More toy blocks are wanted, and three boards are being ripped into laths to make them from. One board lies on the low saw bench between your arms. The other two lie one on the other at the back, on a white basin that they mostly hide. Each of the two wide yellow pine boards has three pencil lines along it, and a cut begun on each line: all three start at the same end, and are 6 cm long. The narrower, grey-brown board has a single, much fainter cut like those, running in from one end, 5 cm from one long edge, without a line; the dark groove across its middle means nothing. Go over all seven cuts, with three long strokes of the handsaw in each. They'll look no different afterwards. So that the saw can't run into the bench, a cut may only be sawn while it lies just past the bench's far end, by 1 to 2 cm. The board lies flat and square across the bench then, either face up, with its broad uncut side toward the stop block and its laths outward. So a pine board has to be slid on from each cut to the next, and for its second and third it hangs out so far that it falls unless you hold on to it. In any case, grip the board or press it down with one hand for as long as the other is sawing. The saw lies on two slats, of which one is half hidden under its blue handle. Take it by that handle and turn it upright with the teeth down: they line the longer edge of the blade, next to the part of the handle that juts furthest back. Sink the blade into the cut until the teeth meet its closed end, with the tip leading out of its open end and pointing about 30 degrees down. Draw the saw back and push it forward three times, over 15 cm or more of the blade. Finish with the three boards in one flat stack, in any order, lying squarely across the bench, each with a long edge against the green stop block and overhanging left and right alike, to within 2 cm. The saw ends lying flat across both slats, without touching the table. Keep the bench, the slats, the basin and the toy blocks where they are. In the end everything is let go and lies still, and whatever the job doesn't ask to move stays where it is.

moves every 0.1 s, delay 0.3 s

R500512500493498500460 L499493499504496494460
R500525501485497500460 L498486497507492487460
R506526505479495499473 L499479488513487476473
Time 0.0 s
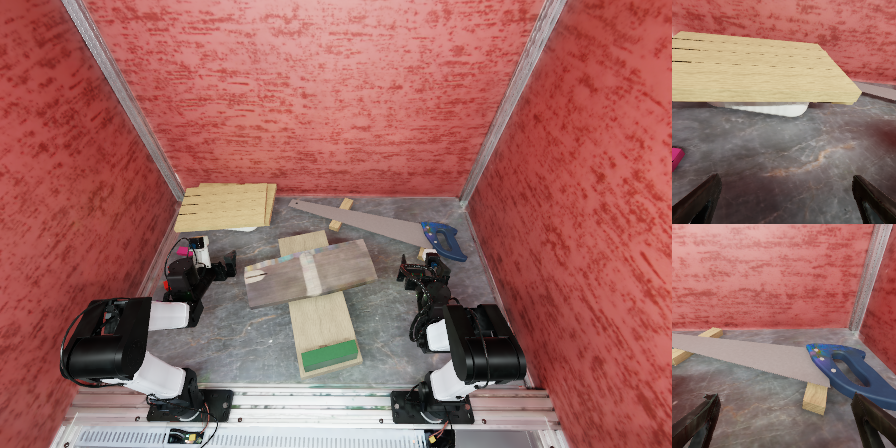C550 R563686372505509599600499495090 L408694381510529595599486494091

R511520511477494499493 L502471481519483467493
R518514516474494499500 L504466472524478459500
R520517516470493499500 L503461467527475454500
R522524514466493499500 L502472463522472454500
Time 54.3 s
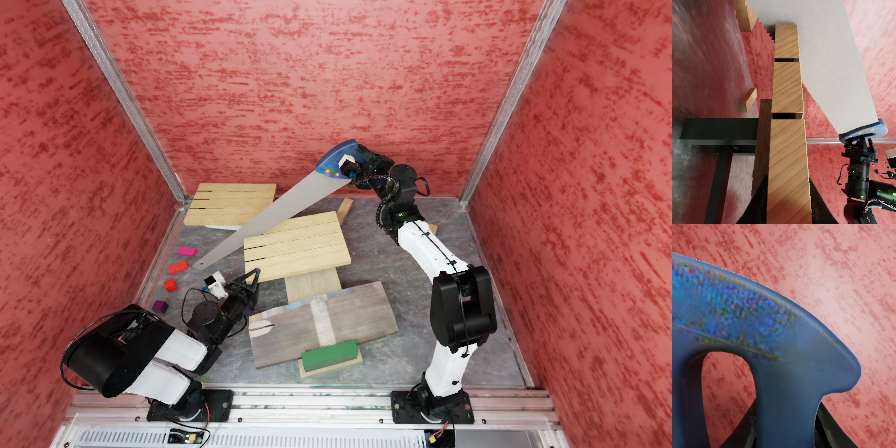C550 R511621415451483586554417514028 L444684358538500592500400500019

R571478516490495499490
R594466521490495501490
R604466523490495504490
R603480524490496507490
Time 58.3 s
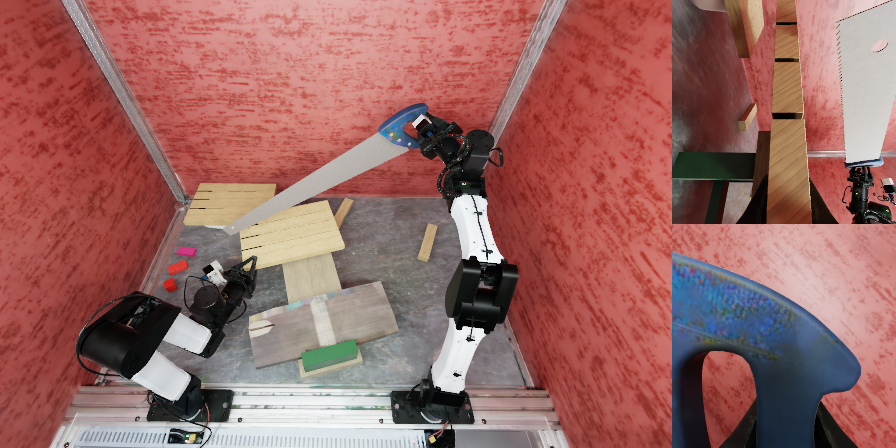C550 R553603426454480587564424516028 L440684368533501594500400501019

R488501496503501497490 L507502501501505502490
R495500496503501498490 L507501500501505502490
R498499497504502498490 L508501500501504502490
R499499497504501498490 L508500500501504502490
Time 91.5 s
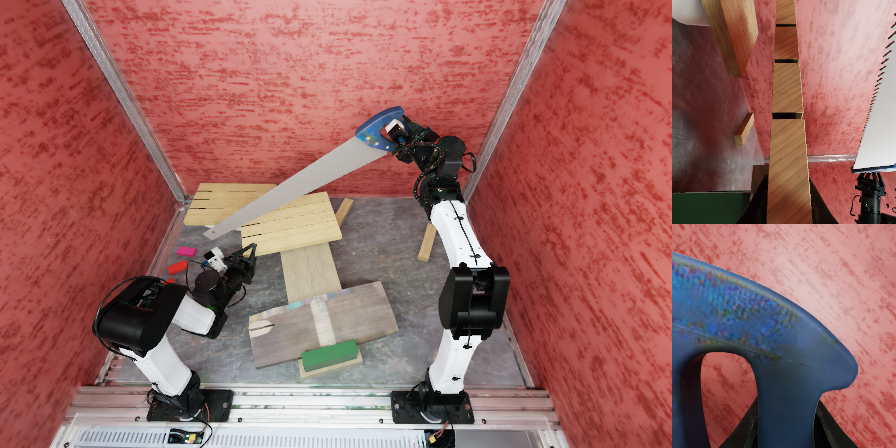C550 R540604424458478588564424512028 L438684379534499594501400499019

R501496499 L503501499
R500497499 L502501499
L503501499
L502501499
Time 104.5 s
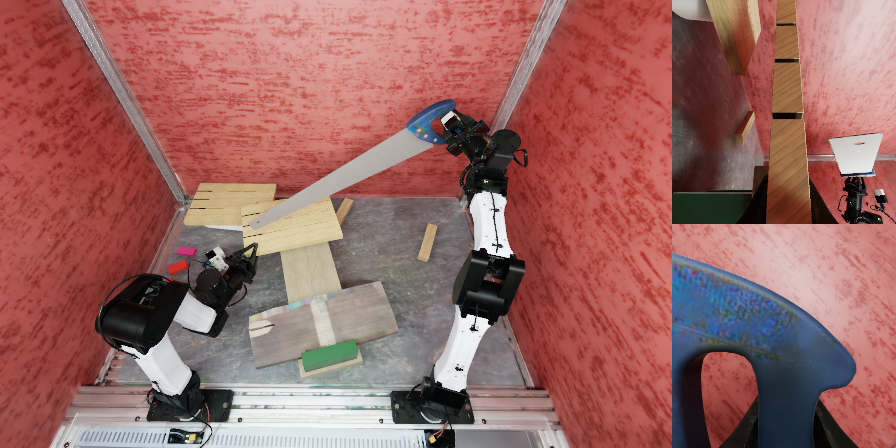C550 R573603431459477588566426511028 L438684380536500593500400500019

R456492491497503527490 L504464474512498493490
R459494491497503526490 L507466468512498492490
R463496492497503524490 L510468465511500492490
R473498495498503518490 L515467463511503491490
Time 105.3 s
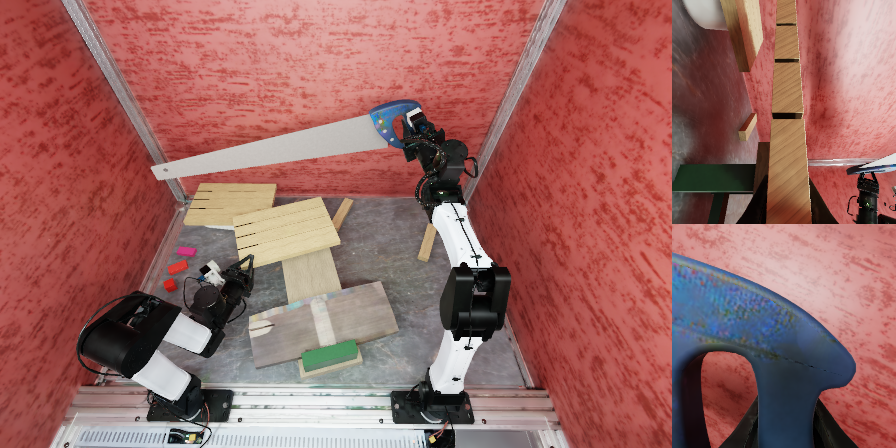C550 R546603425469473591588457517028 L438684368528500596502400500019

R504495500502502502490 L514466490511507490490
R503495499502501502490 L512486493504506493490
R502495499 L511506493498506497490
R501496499 L512505493498507497490
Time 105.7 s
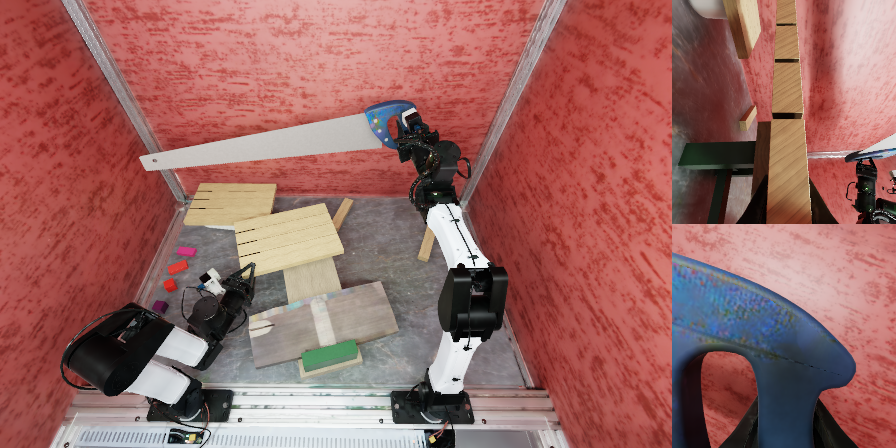C550 R544603425471473592590460517028 L440683362529499596503400498019

R501496499 L512504493499507497490
R501496499 L512502493499507498490
R500496499 L512502493499507498490
R500498499 L512502493499507498490
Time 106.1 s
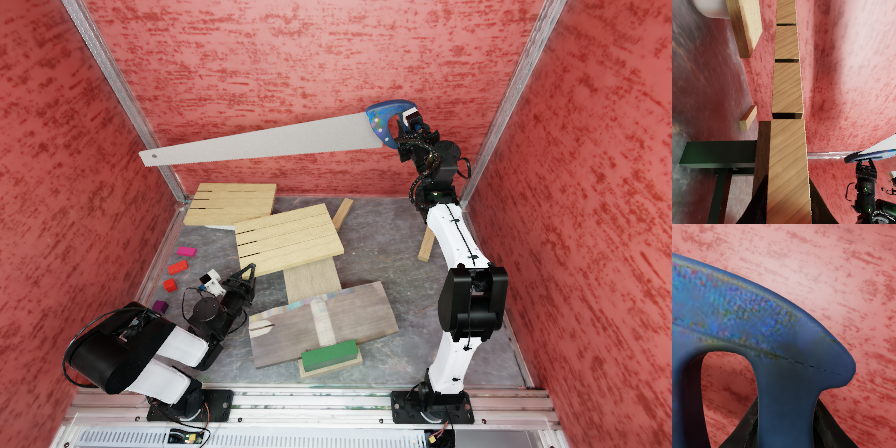C550 R544603425472473592591461516028 L440683361529500596502400499019

L512502493499507498490
L511501494499506498490
L511500495500506499490
L511500496500506499490
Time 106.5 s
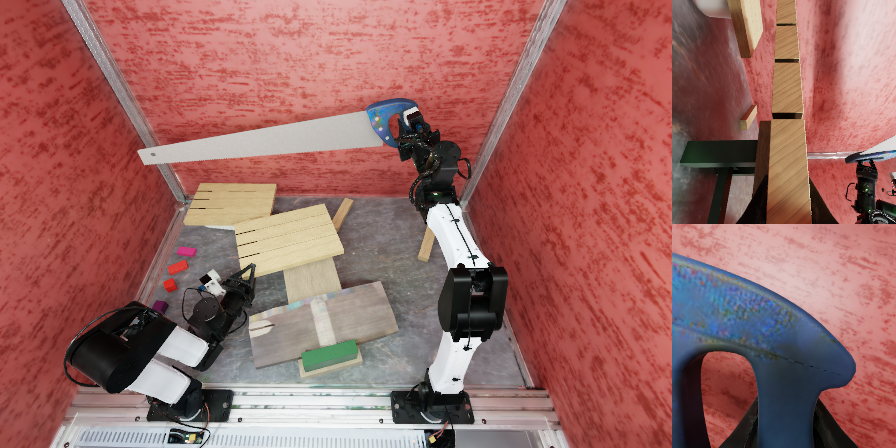C550 R544602424472471591591461515028 L440684361529500596501400499019

L509500497500505499490
L508500498500504499490
L507499498500504500490
L505499499
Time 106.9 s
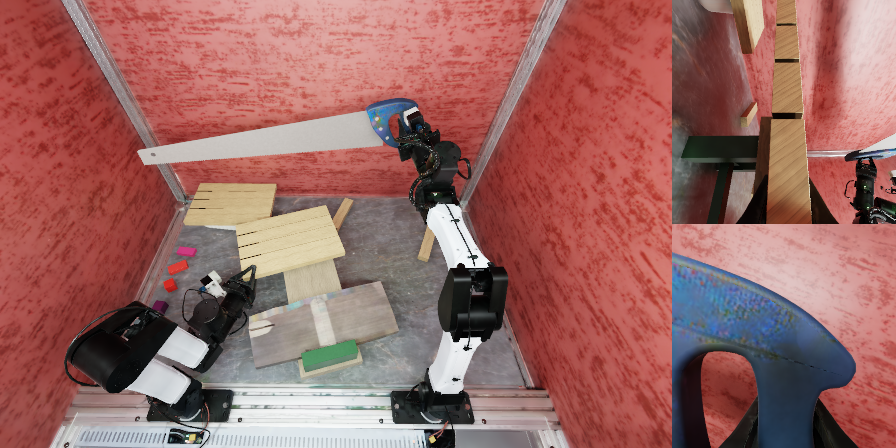C550 R544602424472470591591461515028 L441684360531500595501400500019

L503499500
hold
hold
L499499501
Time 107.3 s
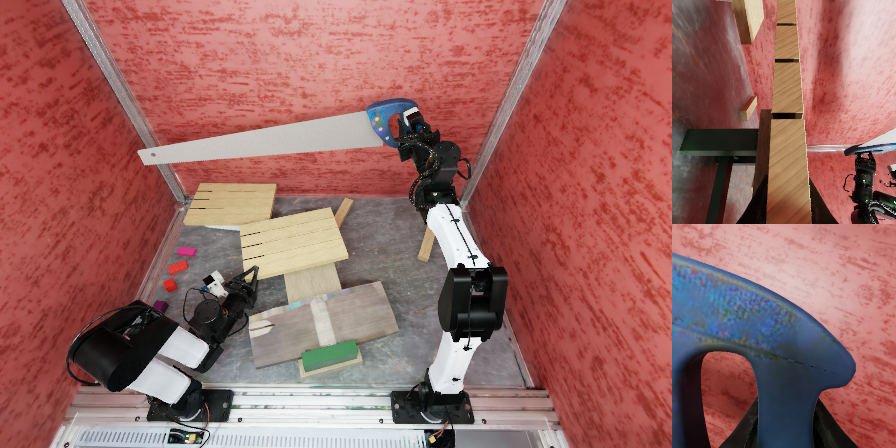C550 R544602424472471591591461515028 L443684360534500594500400500019

L498499501
hold
hold
hold
hold
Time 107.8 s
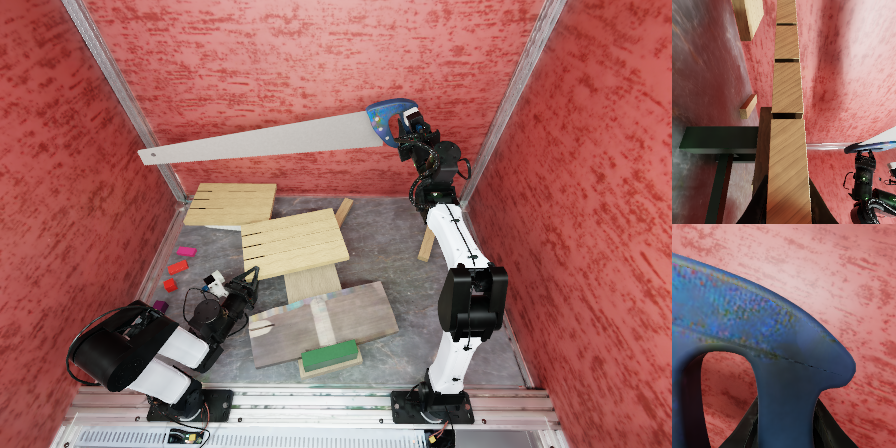C550 R544602424472471591591461515028 L443684360535500594500400500019

hold
L499500501500499500540
L499500501500499500540
L497499502500498498536
L490500505499493496507
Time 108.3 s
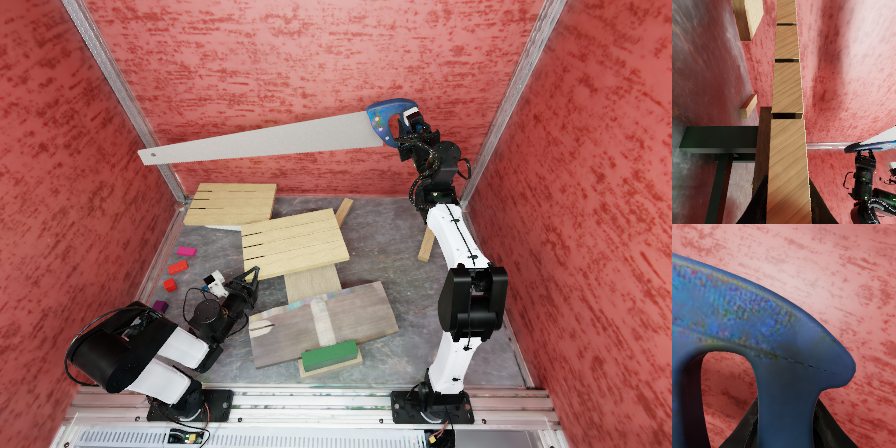C550 R544602424472471591591461515028 L443684359536500593501400500023

L488500506498492496500
L488501506498492496500
L489502506498493496500
L491502505498494497500
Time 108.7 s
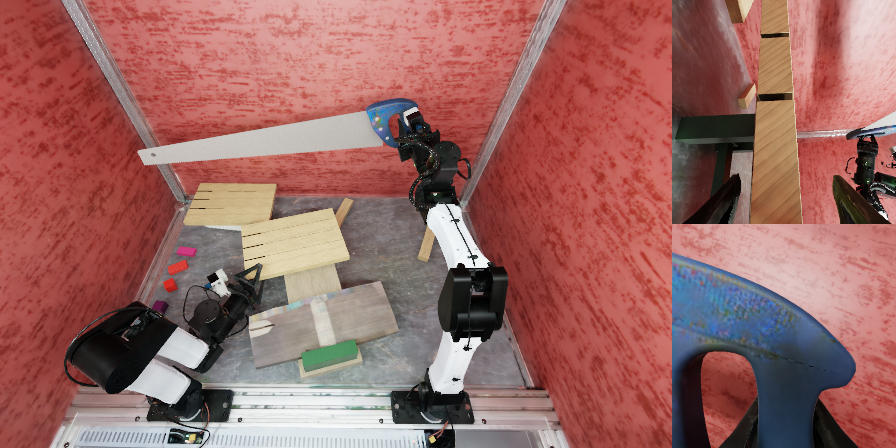C550 R544602424472471591591461515028 L446684358542499591504400498063

L494502503498496498500
L496502502
L498502501
L500502500
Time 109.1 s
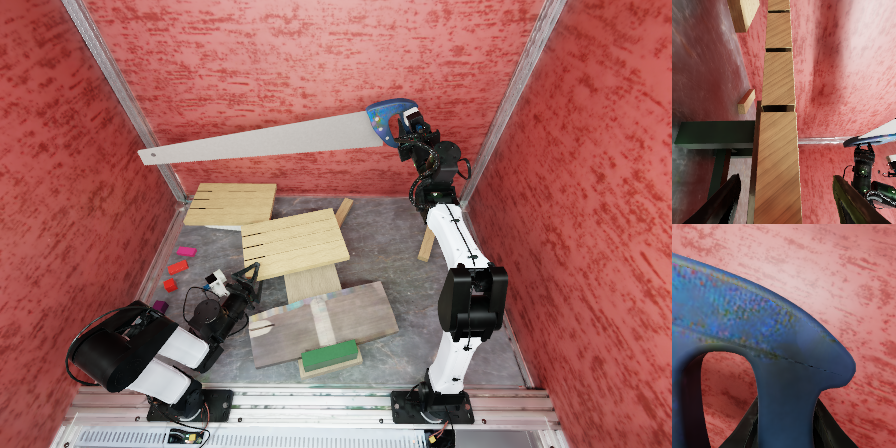C550 R544602424472471591591461515028 L444684359537499593501400499063

L507501496500509501500
L514501492500517501500
L511501492500525501500
L508500491501530501500
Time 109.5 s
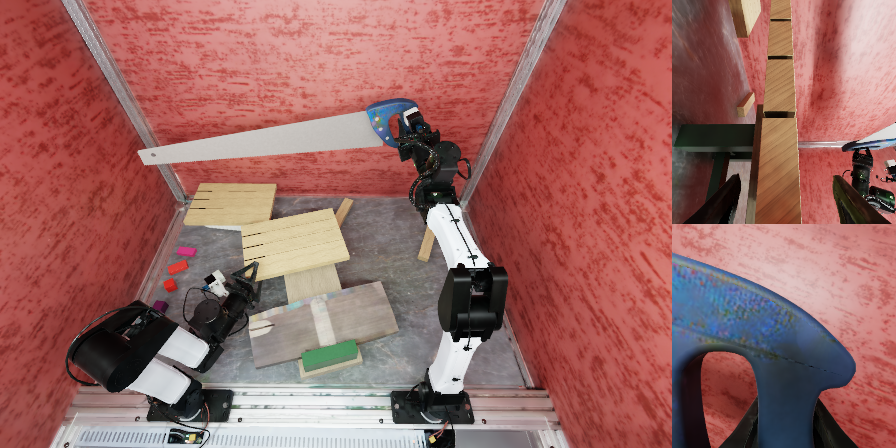C550 R544602424472471591591461515028 L444684360536499593499400499063

L504501491500533501500
L507502488500537500500
L510502487500539500500
L509503488499540500500
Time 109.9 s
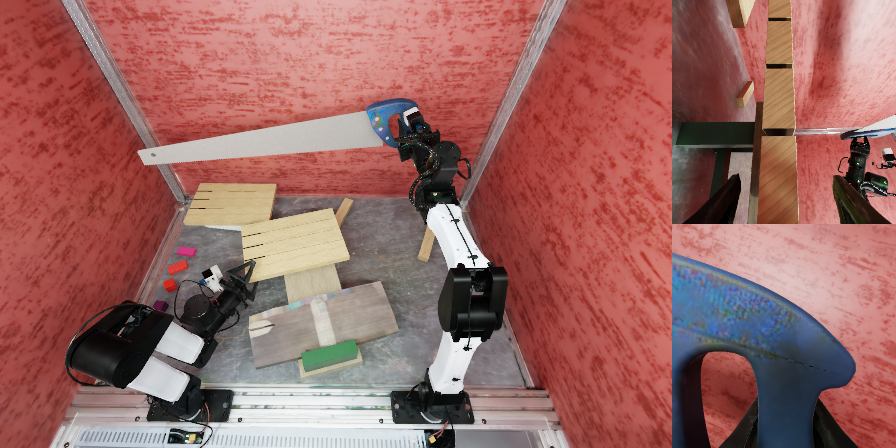C550 R544602424472471591591461515028 L441684361548499588499400499063

L505502501499537500500
L500502514498532500500
L496506526496529500500
L494509532494526499500
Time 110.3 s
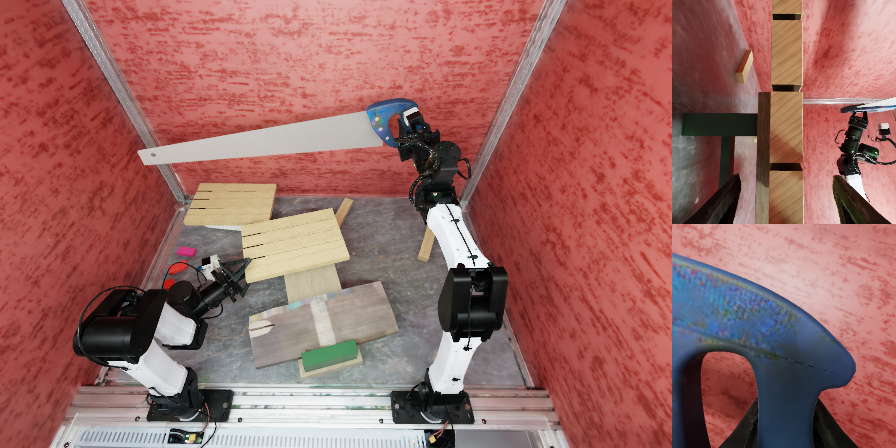C550 R544602424472471591591461515028 L438684364570499571499400500063

L492510535494524499500
L490510537494522500500
L492508529496516500500
L493506521497511500500
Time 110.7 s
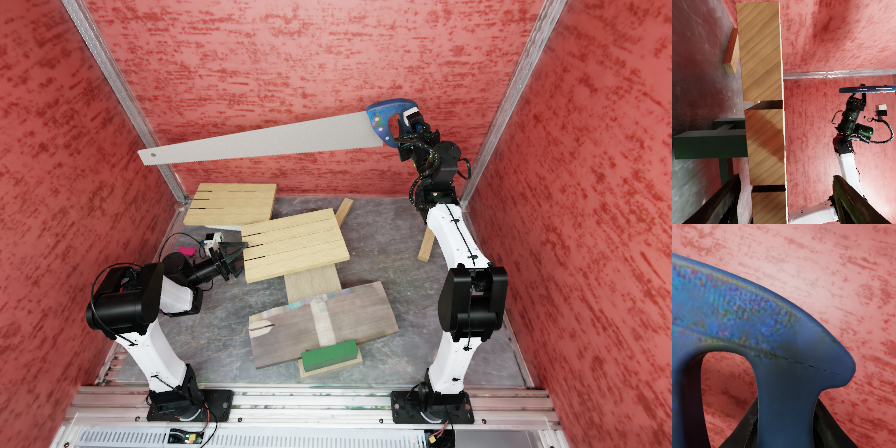C550 R544602424472471591591461515028 L434682377585498553499400497063

L498509506496507500500
L500510499495505500500
L500509496496504500500
L500508497497503500500
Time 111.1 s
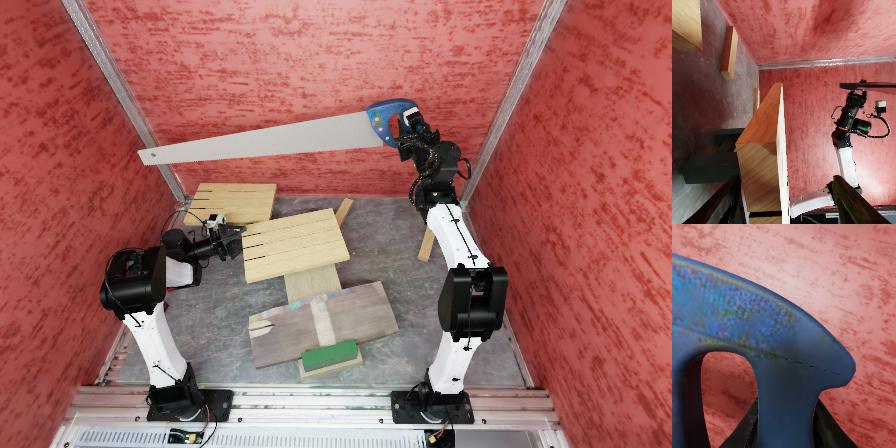C550 R544602424472471591591461515028 L431682389591498541499400496063

L500506497
L500507498
L500506498
L499505499
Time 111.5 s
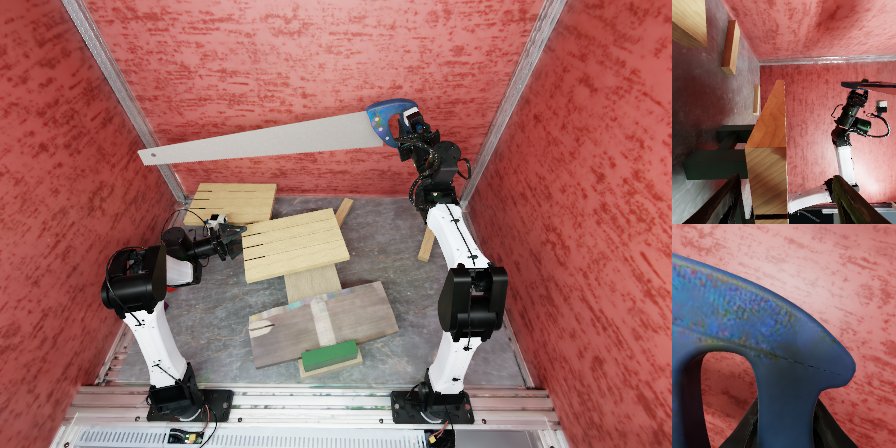C550 R544602424472471591591461515028 L431682389592498539499400498063

L499503499
L500501500
hold
hold
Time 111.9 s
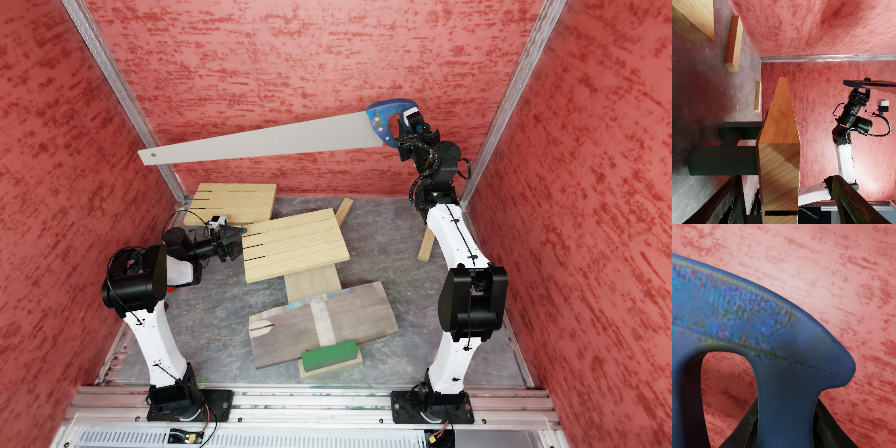C550 R544602424472471591591461515028 L431684389593499538499400500063

L501500504499499499500
L501501508
L502501516
L503499521
L503497519
L505498515
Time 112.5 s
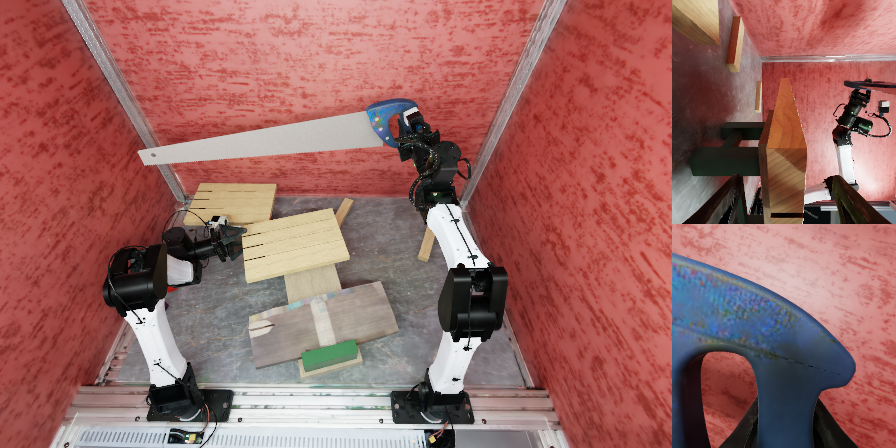C550 R544602424472471591591461515028 L431685390593499538499400500063

L506500506497499499500
L505501501497499499500
L504501500497499499460
L504501500498499499460
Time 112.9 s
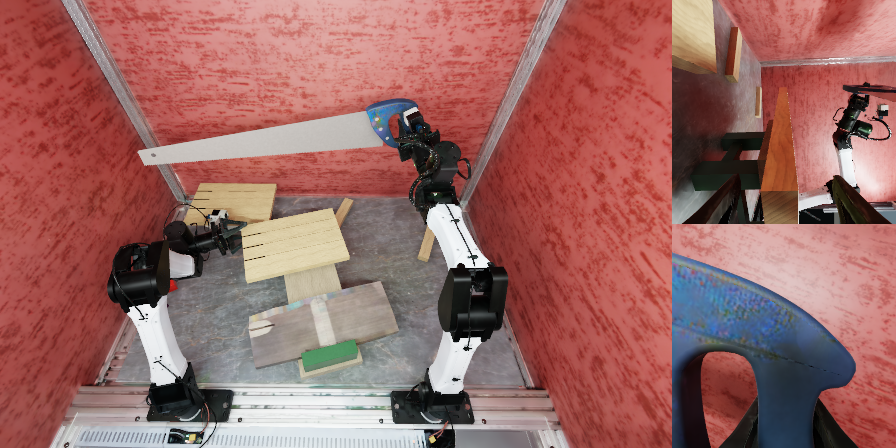C550 R544602424472471591591461515028 L430684395593499538499400498063

L504501500498499499460
L504500500499499499475
L504498499500499499481
L504498499500499500481
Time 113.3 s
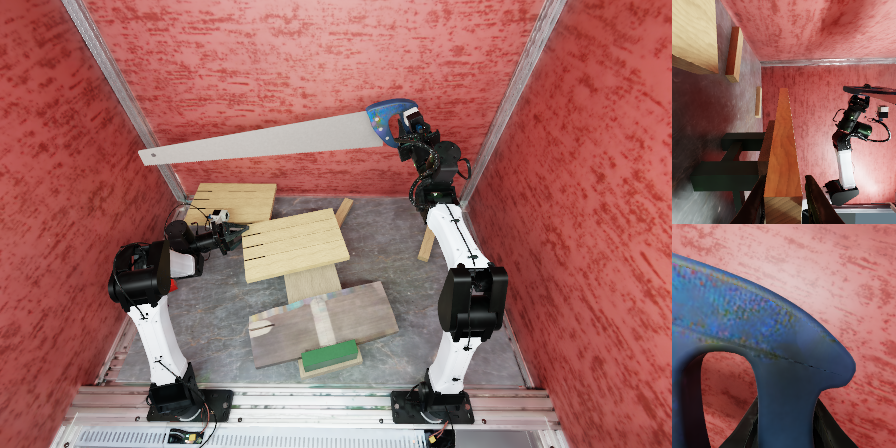C550 R544602424472471591591461515028 L430684396593499538499400500022

L504498500500499500481
L504498500
L504498500
L503498500
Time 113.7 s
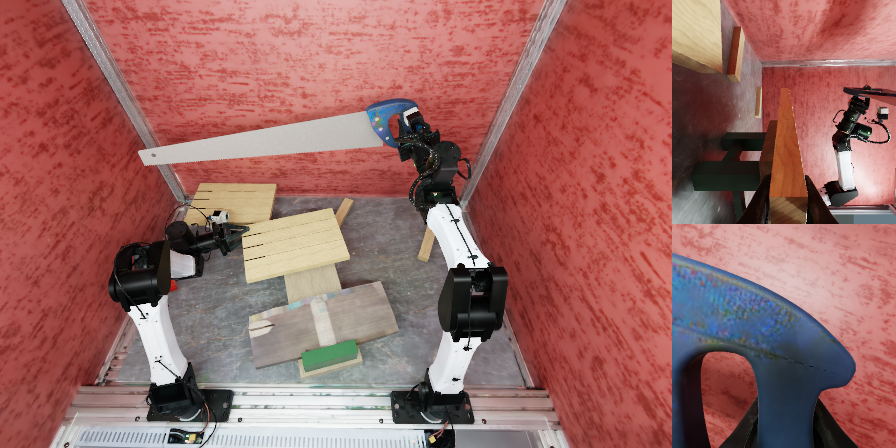C550 R544602424472471591591461515028 L430685396592499538499400500019

L503498500
L502498500
L501498500
L500498500
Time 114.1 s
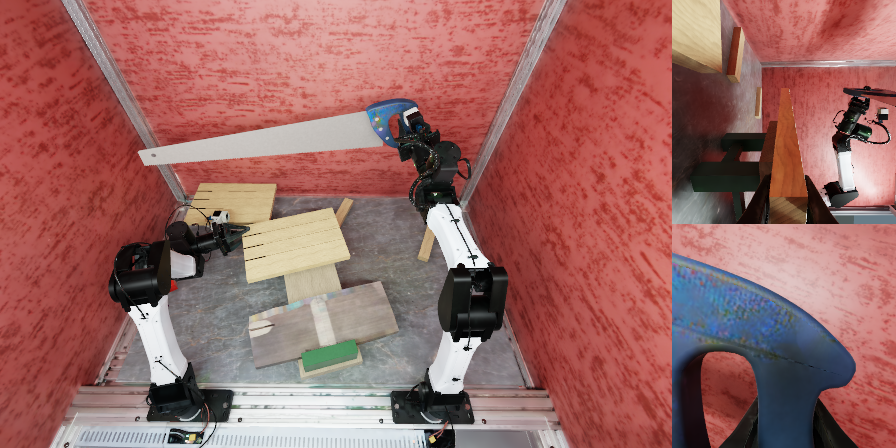C550 R544602424472471591591461515028 L431685396592499539499400500019

L499498499
L499498499
L499498499
hold
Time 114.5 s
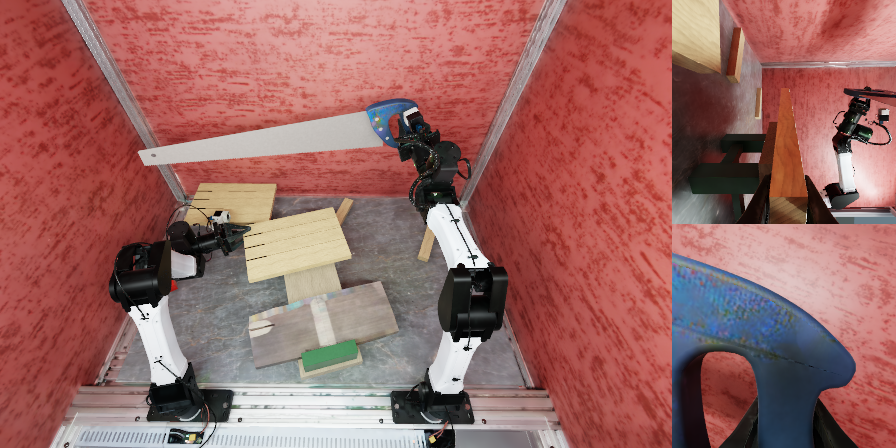C550 R544602424472471591591461515028 L431685396592499539499400500019

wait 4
L499493501
L499487502501500499490
L499481502500500498490
L499475502
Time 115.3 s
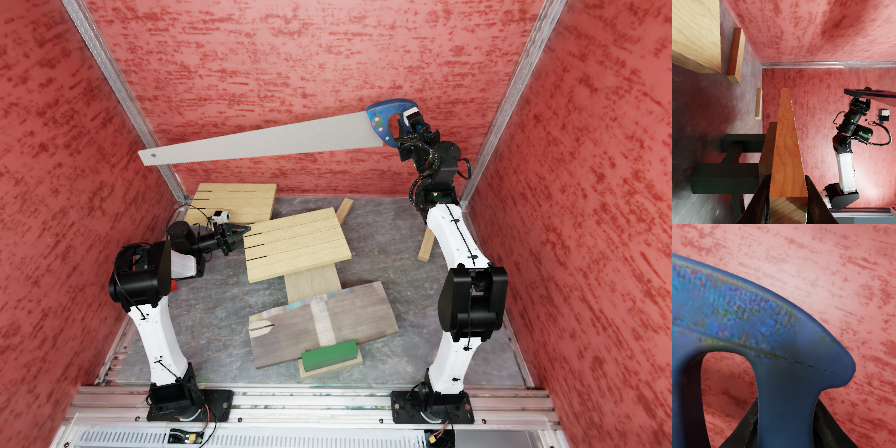C550 R544602424472471591591461515028 L431685396592499539499400501019

L500462498
L501450493504499498490
L506445477506499497490
L512448463507499497490
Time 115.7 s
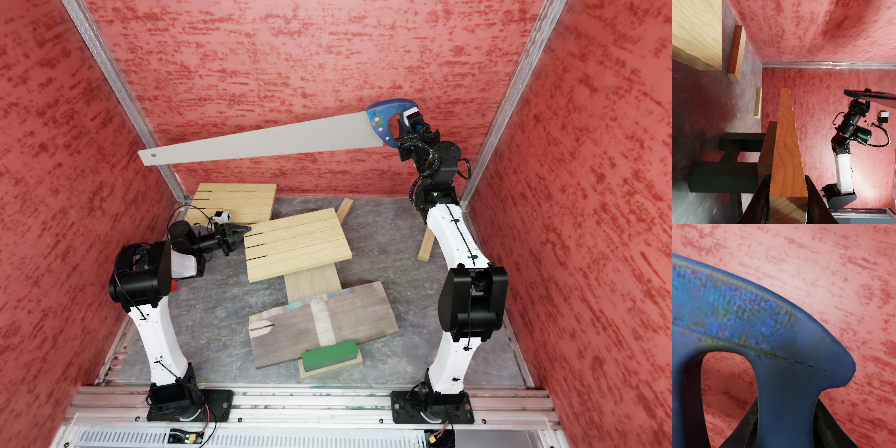C550 R544602424472471591591461515028 L432684396592500539498400503019

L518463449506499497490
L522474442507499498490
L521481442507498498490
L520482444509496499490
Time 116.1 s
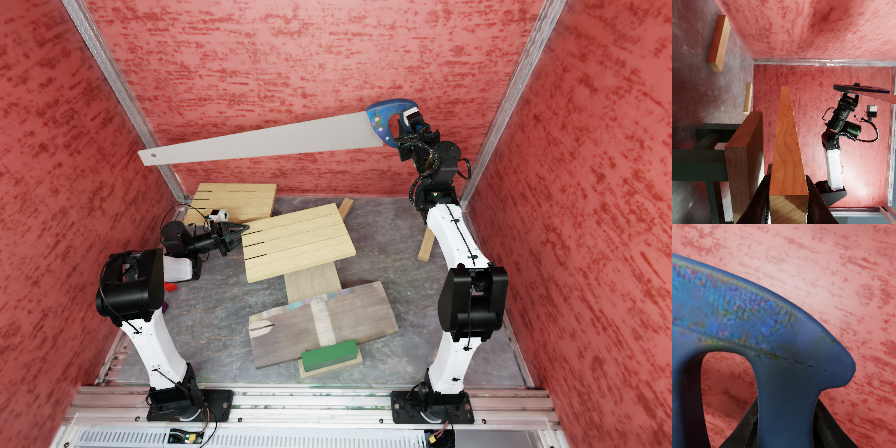C550 R544602424472471591591461515028 L435674387592498539496400503020

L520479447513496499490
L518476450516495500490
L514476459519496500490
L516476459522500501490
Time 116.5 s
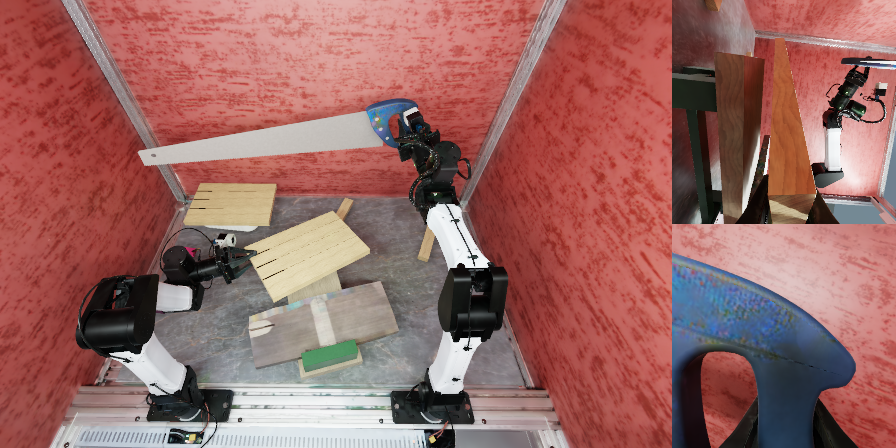C550 R544602424472471591591461515028 L444676364593499536494401513020

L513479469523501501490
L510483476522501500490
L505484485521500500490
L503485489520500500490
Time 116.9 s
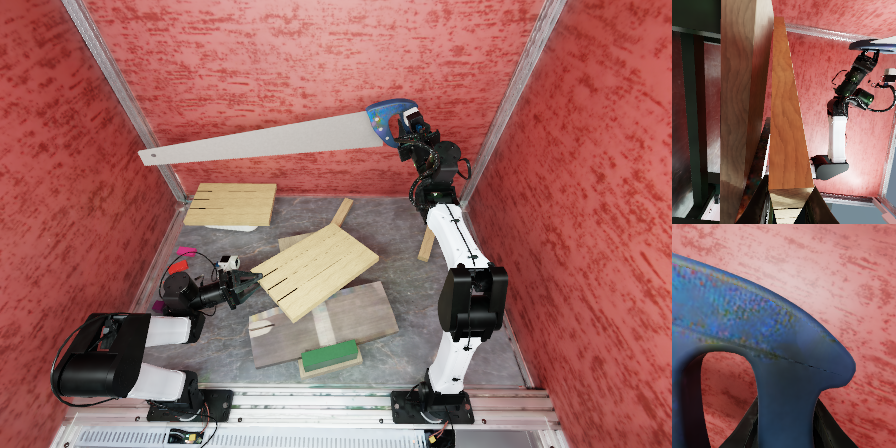C550 R544602424472471591591461515028 L450677347593500538494401515020

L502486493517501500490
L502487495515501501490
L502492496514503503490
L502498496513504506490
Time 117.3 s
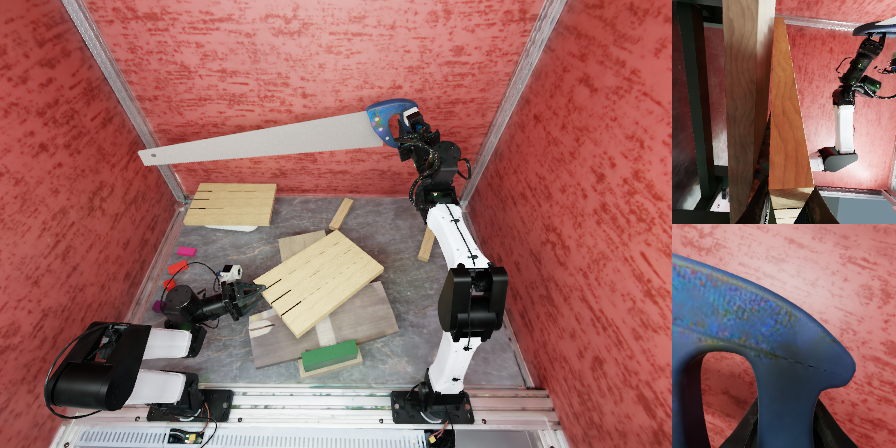C550 R544602424472471591591461515028 L453679341592499538495401510020

L502500496513504506490
L502500496512504505490
L501498498512503504490
L501496499512503503490
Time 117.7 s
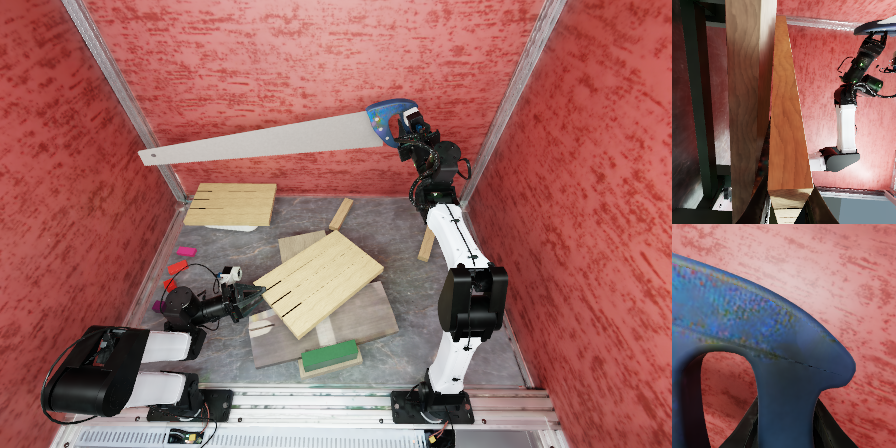C550 R544602424472471591591461515028 L453680340592501538496401510020

L501496499512503503490
L501496499511503502490
L501496499511503502490
L501496499511503502490
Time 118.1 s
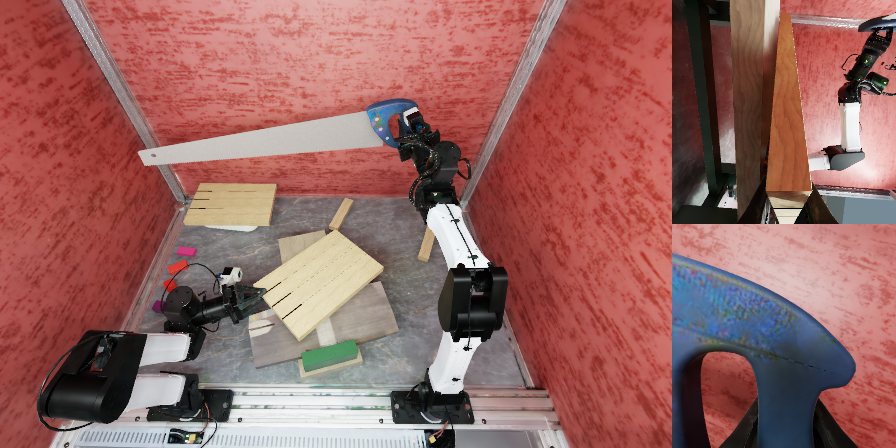C550 R544602424472471591591461515028 L453680340593502538498400509019

L501496499511503502490
L501497499509502502490
L501497498506502502490
L501498498504502501490
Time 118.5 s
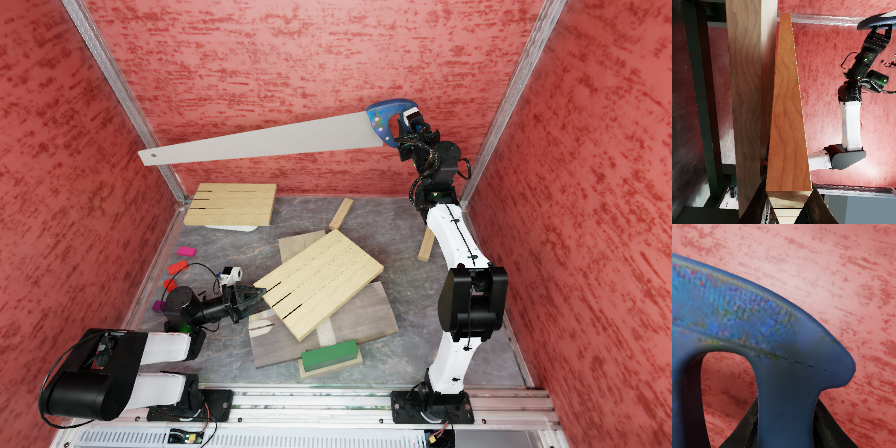C550 R544602424472471591591461515028 L453680340593501537499400506019

L500499498
L500499498
L501500498
L501500498
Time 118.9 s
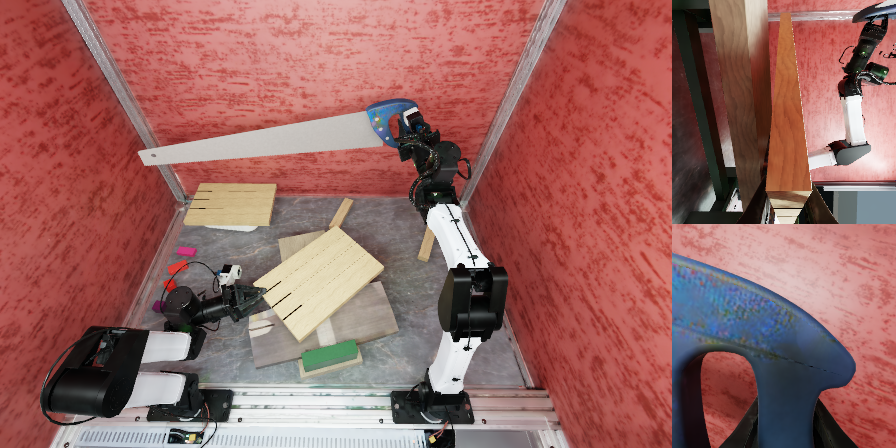C550 R544602424472471591591461515028 L453679340593500537500400500019

hold
L500500499498501500490
L500501499497501499490
L500501499495501499490
L500502499493500498490
L500503499491500498490
L500503500489500497490
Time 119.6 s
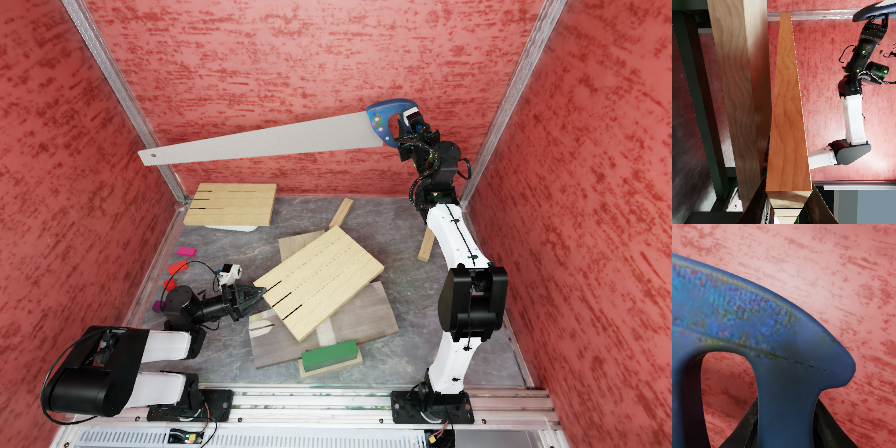C550 R544602424472471591591461515028 L453679340593500536500400500019

L500503500490500497490
L500503500491500497490
L500502500492500498535
L500501500494500498535
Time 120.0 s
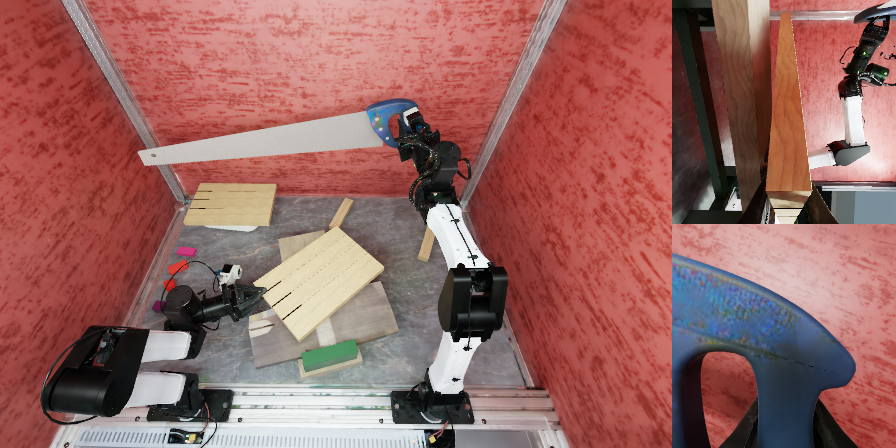C550 R544602424472471591591461515028 L453680340593501536500400502019

L500501501494499498528
L498501506494495499500
L497502508494494499500
L497503508494494499500
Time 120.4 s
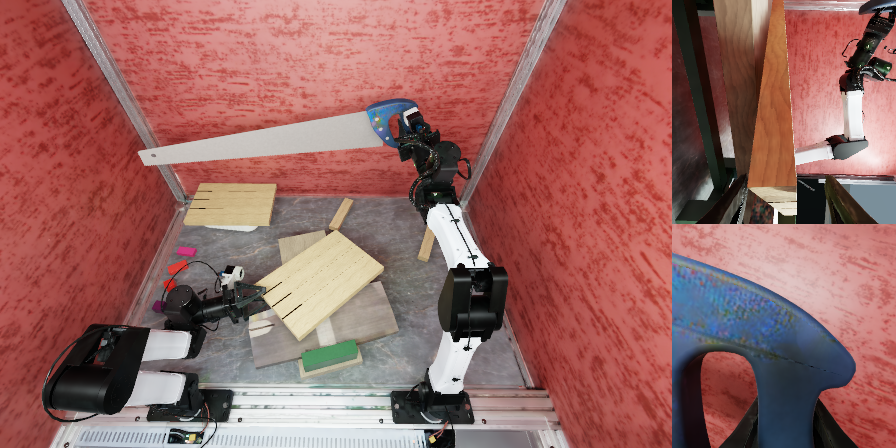C550 R544602424472471591591461515028 L454680338595500532499400504053

L498504507495495499500
L498504505496496500500
L499504503497498500500
L500504501
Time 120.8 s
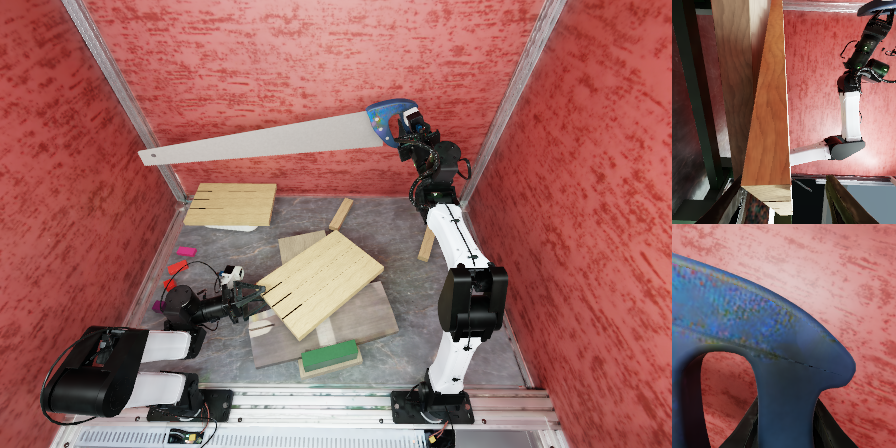C550 R544602424472471591591461515028 L453679339594500533498400506053

L500502499
L500502505499496501500
L500502510500492501500
L501502516500487501500
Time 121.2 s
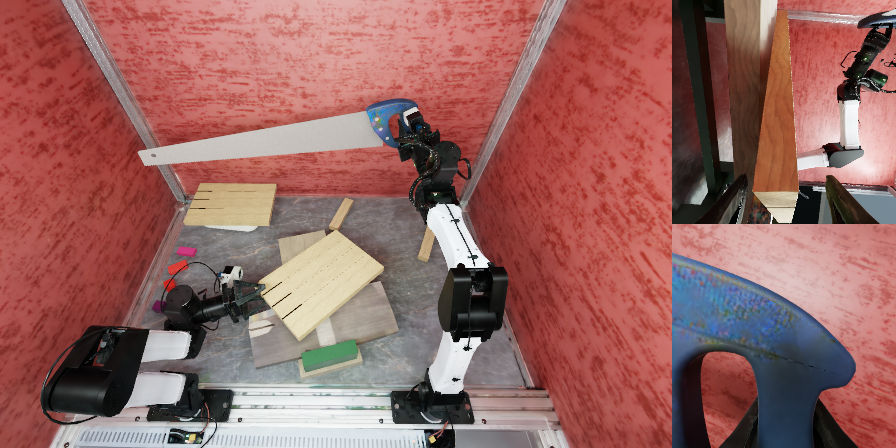C550 R544602424472471591591461515028 L453680340593501536498400509053

L501501520501483501500
L503500520501483502500
L503500519501483502500
L504499512501488501500
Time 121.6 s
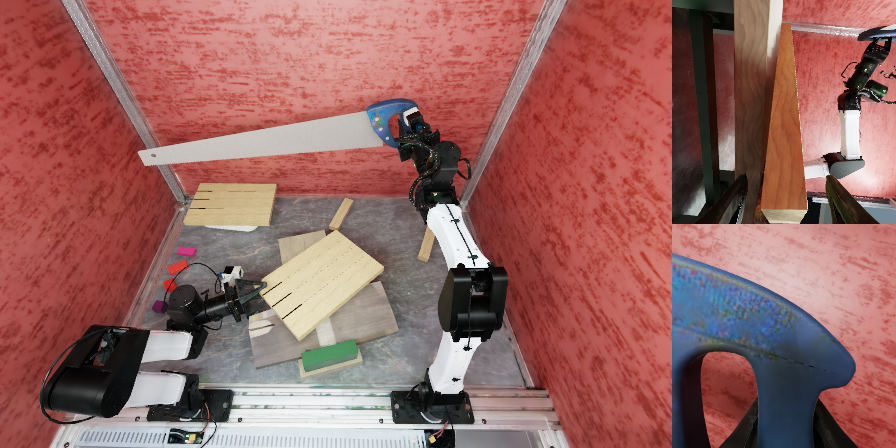C550 R544602424472471591591461515028 L454681342591502542497401511053

L504498507502493501500
L501497504502496501500
L500497503502498501500
L499496502503499500500
